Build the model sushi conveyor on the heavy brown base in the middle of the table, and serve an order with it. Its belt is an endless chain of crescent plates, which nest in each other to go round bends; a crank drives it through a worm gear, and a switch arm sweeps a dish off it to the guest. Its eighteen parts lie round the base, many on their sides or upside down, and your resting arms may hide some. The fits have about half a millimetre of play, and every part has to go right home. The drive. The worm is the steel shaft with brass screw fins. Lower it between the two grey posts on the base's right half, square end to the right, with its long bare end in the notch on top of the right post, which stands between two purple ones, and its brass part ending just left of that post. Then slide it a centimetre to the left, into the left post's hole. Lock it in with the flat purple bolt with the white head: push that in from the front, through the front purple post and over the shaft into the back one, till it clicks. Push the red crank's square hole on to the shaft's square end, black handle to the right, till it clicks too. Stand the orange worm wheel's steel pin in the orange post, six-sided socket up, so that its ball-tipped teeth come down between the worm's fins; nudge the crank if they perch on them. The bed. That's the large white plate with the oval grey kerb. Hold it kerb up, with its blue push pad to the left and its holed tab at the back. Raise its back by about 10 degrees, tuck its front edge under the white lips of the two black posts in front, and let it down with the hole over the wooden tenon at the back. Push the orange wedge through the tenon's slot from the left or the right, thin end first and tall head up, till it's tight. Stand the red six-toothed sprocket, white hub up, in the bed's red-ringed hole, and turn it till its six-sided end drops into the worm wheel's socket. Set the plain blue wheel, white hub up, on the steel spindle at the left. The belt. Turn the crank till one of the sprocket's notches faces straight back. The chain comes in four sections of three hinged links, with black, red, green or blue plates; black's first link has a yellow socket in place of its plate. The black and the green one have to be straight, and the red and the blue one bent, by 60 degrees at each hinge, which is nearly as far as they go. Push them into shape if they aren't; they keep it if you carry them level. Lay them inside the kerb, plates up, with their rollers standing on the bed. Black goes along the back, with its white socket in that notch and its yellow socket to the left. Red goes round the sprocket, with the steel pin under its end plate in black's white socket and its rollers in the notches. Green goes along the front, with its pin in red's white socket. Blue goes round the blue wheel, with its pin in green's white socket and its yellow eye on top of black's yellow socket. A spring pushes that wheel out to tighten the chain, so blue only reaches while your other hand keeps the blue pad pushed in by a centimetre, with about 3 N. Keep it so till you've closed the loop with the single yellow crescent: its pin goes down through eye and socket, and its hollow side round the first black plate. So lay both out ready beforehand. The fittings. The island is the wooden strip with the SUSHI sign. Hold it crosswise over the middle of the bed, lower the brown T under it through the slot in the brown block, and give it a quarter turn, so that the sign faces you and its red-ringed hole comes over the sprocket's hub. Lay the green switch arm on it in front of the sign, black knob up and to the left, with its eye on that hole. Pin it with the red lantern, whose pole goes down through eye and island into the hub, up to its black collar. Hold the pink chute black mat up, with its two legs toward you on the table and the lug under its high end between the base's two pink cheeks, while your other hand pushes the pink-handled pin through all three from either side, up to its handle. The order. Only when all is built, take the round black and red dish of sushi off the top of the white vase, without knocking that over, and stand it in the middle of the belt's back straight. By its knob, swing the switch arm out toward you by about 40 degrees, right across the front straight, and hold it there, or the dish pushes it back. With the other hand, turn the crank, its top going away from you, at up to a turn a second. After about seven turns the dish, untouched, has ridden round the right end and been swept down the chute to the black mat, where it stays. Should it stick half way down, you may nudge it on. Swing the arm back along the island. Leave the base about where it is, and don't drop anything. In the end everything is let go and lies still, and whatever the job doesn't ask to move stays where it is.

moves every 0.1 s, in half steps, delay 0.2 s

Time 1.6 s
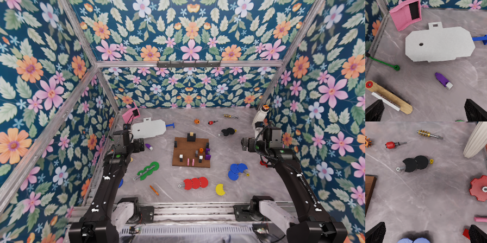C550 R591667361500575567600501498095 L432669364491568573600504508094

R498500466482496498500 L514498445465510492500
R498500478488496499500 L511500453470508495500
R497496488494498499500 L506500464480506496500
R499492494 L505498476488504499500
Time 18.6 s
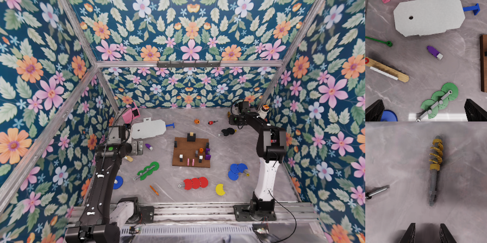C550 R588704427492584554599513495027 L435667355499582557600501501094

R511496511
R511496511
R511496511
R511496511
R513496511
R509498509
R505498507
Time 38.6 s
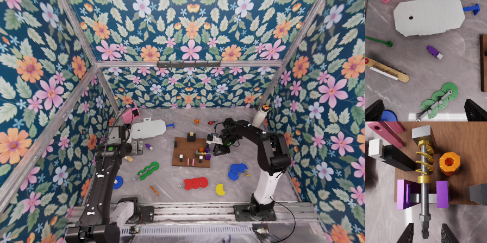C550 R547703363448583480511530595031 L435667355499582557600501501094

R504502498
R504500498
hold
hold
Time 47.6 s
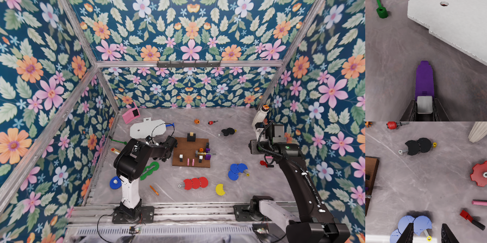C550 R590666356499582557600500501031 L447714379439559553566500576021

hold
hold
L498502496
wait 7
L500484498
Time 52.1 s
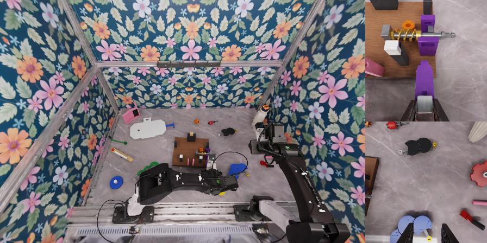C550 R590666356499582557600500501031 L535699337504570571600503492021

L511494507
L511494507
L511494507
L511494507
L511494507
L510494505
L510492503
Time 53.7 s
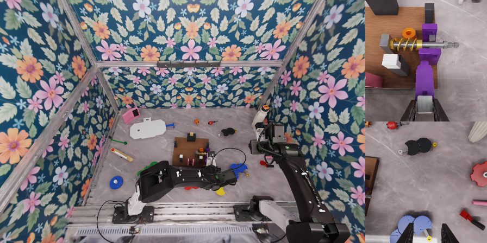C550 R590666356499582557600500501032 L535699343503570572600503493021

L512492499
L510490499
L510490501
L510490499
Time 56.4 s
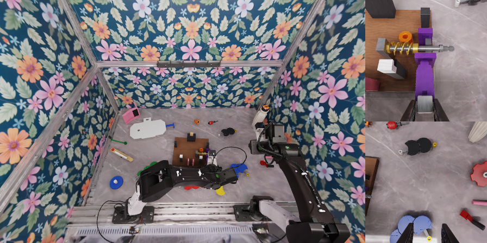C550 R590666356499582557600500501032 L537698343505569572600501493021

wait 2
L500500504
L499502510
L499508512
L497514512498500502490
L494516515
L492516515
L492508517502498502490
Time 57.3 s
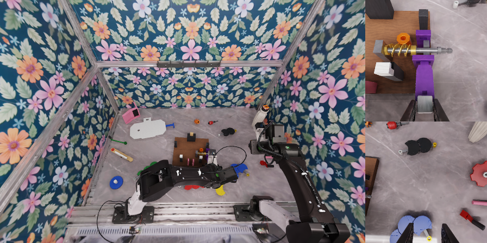C550 R590666356499582557600500501032 L537699344505570571600501492021

L492506519504498502490
L493506513510498503490
L493506511516498502490
L493508511522498500490
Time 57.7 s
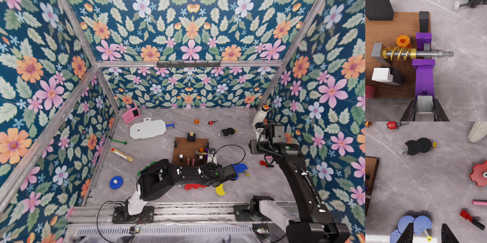C550 R590666356499582557600500501032 L537699346505569572600500492021

L493506511526496499490
L493506511526496499490
L493504513526496499490
L495504513528496499490
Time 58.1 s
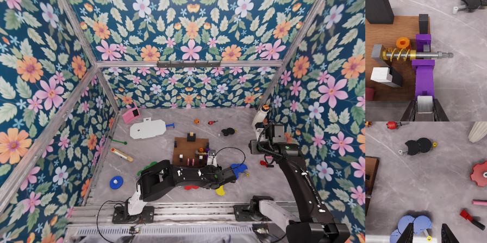C550 R590666356499582557600500501032 L538700346506564577600500492021

L495502513528496499490
L495500513526496499490
L495500511524496499490
L495498510518496498490
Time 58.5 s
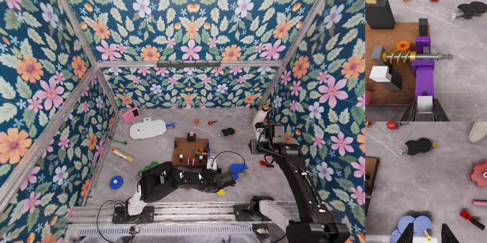C550 R590666356499582557600500501032 L538701346506556583600500492021

L495496510514496500490
L493494509510496499490
L493494507510496499490
L493494505510498499490
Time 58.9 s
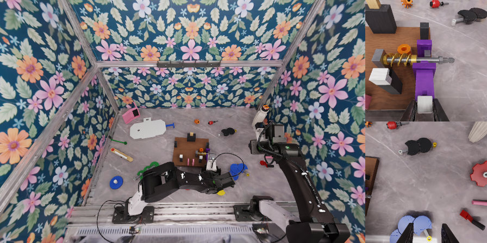C550 R590666356499582557600500501032 L537701347506552585600501493021

L493494505508498499490
L493494505508498499490
L493494505508496499490
L493494505508498499490
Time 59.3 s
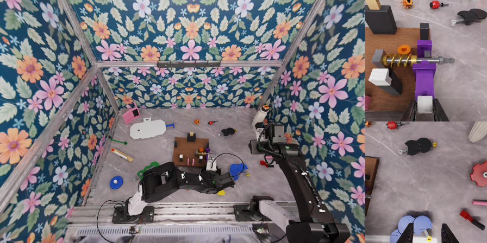C550 R590666356499582557600500501032 L537701347506552585600501493021

L493494505508496499490
L493494505508496499490
L493494505508496499490
L493494505508496499490
L496494516506498499490
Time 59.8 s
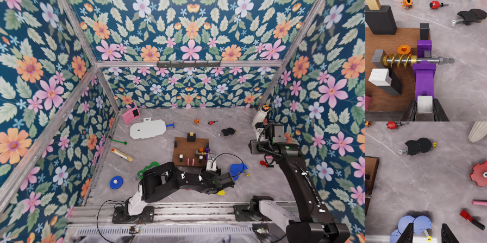C550 R590666356499582557600500501032 L537701347506552585600501493021

L497496526506498501490
L501498532
L506500539
L505496543504500496490
L503492543504498496490
L501486542507496495490
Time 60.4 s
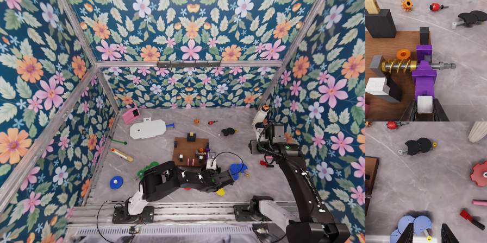C550 R590666356499582557600500501032 L538702351505550586600502493021

L499478542509494493490
L498474538511492491490
L496470540511490489490
L496470534511490491490
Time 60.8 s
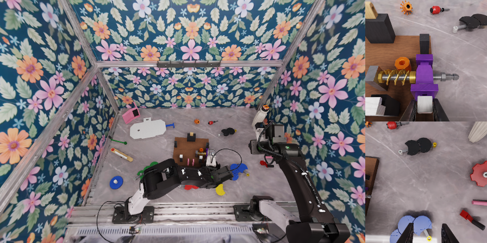C550 R590666356499582557600500501032 L538702355506550586600501493021

L497472532511490491490
L500480520509494493490
L501490508504498496490
L504494502502500498490
L504500498500502500490
L504500498
L504500498
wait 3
L500500500
L500500500500500500525
L500500500500500500525
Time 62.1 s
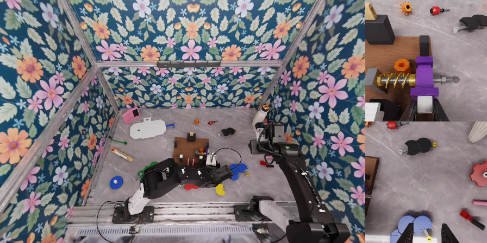C550 R590666356499582557600500501032 L538702356506550586600502492021

L500500500500500500519
hold
hold
hold
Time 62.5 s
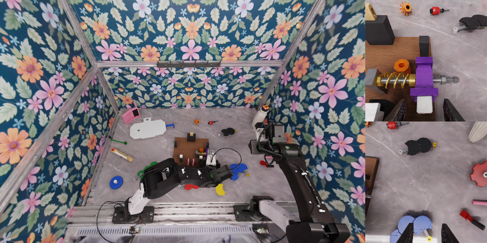C550 R590666356499582557600500501032 L538701356506550586600502492044

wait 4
R512510497494492495500 L499494492
R525522495487482493500 L500486484
R541542492477466487500 L496478477
R545558491469452485500 L495468469
R552568488462436482500 L494456463
R556570486460424482500 L492442461
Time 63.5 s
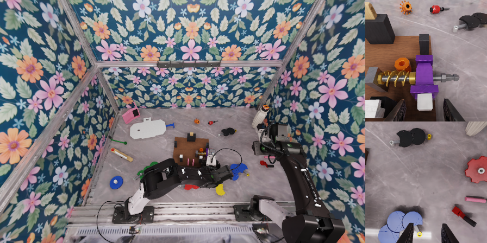C550 R599673355501588548600495508032 L538702354506551586600504491044

R564572485456416479500 L492432467503496494500
R570576482454410477500 L489430473505494492500
R570574482454410477500 L471438485505494494500
R575572480454414477500 L454448495502492496500
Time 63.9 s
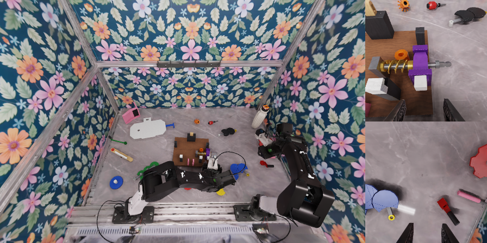C550 R611686352498597524591492541032 L539698348507553585599504490044

R571562480458422477500 L430452500498492496500
R566554481462430480500 L411458504496492498500
R550548485472446483500 L389458506492494499500
R537544490481460488500 L378458511488494499500
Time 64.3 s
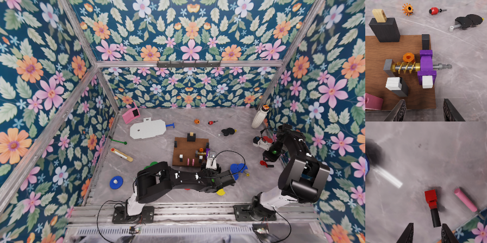C550 R622698350503600502569496572032 L533693346506553585600503491044

R523538492489476493500 L362456511484494498500
R511536489492486497500 L356458508482496500500
R501530488492492501500 L350462506482498502500
R497522488492494503500 L349466502479500506500
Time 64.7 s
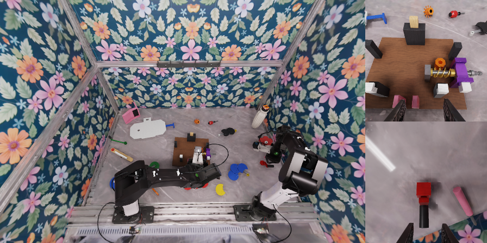C550 R627703350510599498558496581032 L513686349504558582600499496044

R495516489492496503500 L349472500477502508500
R493514487491498505500 L351474498477504508500
R494514485491498505500 L352480494475506509500
R492514485491498505500 L356484490475508509500
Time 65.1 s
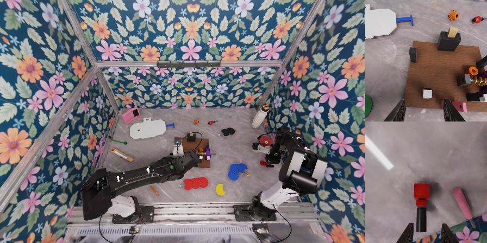C550 R627704350511599499557495582032 L489678353501564577600497501044

R492514485491498505500 L369488486475510509500
R492514485491498505500 L381494483475512509500
R492514485491498505500 L395498481475514509500
R492514483491498505500 L407494484477514506500
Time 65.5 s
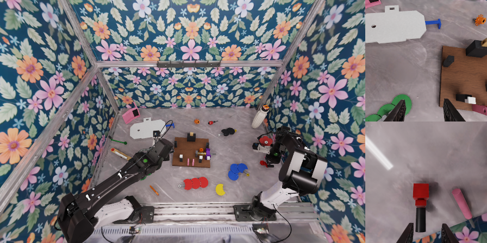C550 R627704351511599499557495582032 L465672355498570571600498506044

R492514483489498507500 L419484485482516502500
R492514483489498507500 L427474490486516500500
R492514483489498507500 L439472489488516499500
R490512483491498505500 L447474490490516499500
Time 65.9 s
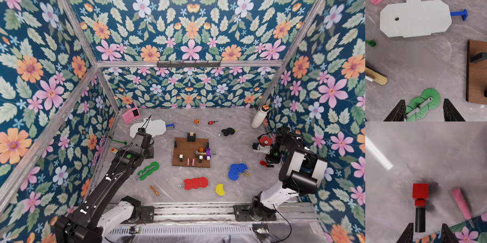C550 R628704350511599499556495582032 L447671355494578562600501508044

R490512485491500505500 L459480491490516497500
R492510485491500505500 L467486492492514497500
R492510485491500505500 L479488492494514497500
R492510485491500505500 L487488493496512498500
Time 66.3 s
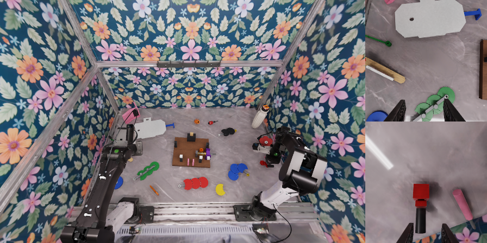C550 R628704350511599498556495583032 L436668355494581558600502507044

R492510485491500505500 L497488494498510498500
R492508485491500505500 L503490494500508498500
R493506487494500503500 L507492495502506498500
R493504489 L505492494
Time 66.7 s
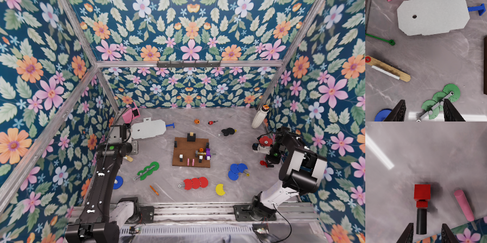C550 R627705350510599497556497583032 L434667355497583556600502503045

R495504489 L504490496
R495504489 L504490496
R495504489 L504490496
R493504489 L504492496
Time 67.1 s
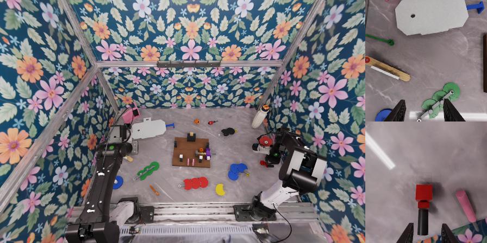C550 R627705349509599496556498583032 L434667355498583556600502502045

R493504489 L505492494
R495504491 L502492496
R495504491 L502492496
R495502491 L502492496
R495504491 L502492496
R495504491 L502492496
R495504491 L502492496
R495502491 L502492496
R495502493 L500492496
R497502494 L500496498
R497502494
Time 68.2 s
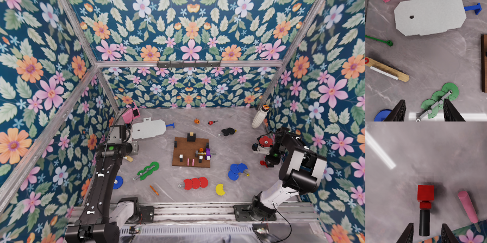C550 R627705349509599496556498583032 L435667355498582557600501501045

R496502496
R496502496
R496502496
R496502496
R496502496
R496502496
R498502496
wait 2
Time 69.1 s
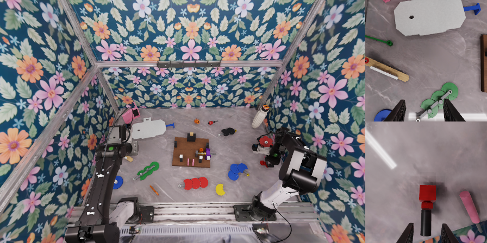C550 R627705349509599495556499583032 L435667354498582557600501502045

hold
R502518496
R506534497
R510546499
R513546505
R513536511506500497500
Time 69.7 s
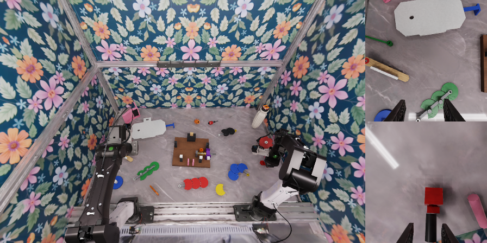C550 R626710346507599492557502582032 L435666354498582557600501502045

R510530515506500497500
R508520515506500499500
R510510515506500497500
R509504513506500497500
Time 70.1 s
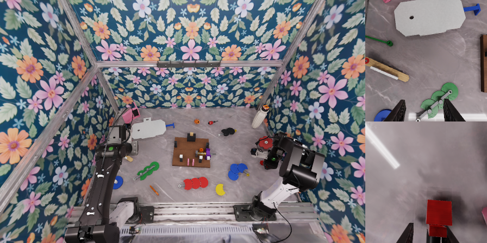C550 R627715346508599492557502582032 L435666354498582557600501502045

R507502511
R505500509
R505500507
R503500506
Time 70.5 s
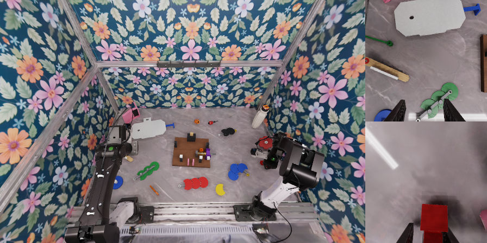C550 R628715347508599493557501582032 L435666354498582557600501502045

R503500506
R505500507
R505498509
R505498509
R505498509
R505498509
R505498509
R505498507
R503498506
R502498504
R502498504
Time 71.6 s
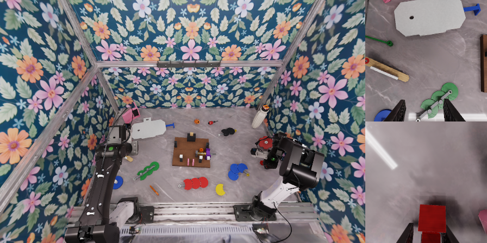C550 R628716347509599494557500582032 L435666354498582557600501502045

hold
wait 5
R502498502500500500468
R502498502500500500468
R500498502500500500486
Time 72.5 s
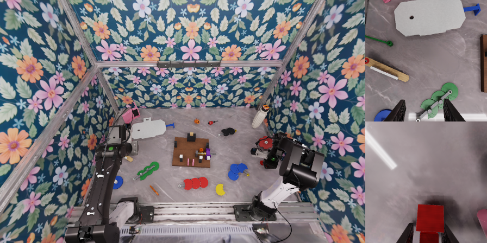C550 R628716347509599494557500582015 L435666354498582557600501502045

R500498502500500500486
R500500502500500500486
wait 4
R502480502
R502462502
R502450502
R498444500
R484444496499498506490
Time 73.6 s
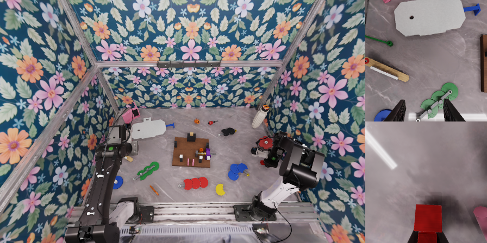C550 R629713348509599494557500582015 L435666354498582557600501502045

R470446497499496512490
R446442500498494522490
R425438504497492530490
R392434508495488544490
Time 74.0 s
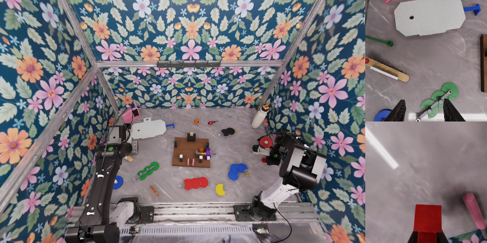C550 R627707349506600493557503582015 L435666354498582557600501502045

R372432508494486554490
R346442507489484565490
R328454505484482575490
R316482504479482582490
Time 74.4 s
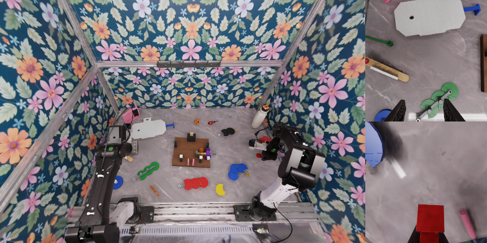C550 R612698353487599493548512587015 L435666354498582557600501502045

R315500502479482584490
R327516503481486580490
R340522509484488577490
R362530511487492567490
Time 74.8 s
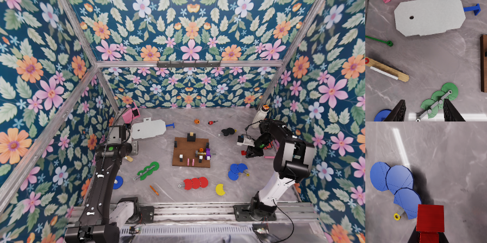C550 R587699355455587480527535590015 L435666354498582557600501502045

R382536513490494559490
R404532512495496548490
R419526509498498540490
R435514507499500528490
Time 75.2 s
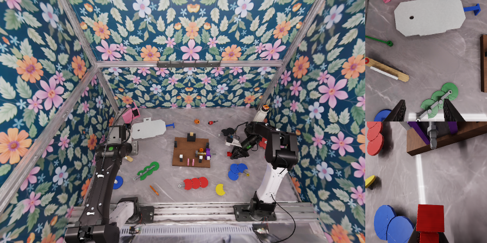C550 R569707357436570470510547588015 L435666354498582557600501502045

R445506502498502520490
R462500498496504514490
R475496493495506511490
R483496492493506509490
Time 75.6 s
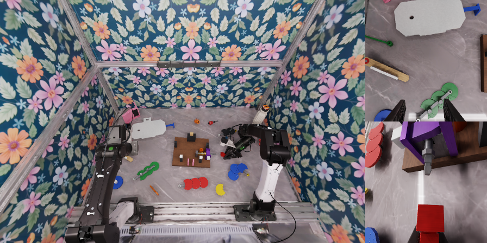C550 R562710359431566470504545589015 L435666354498582557600501502045

R487494491491506509490
R487492491491504509490
R487492491491504509490
R487492491491504507490
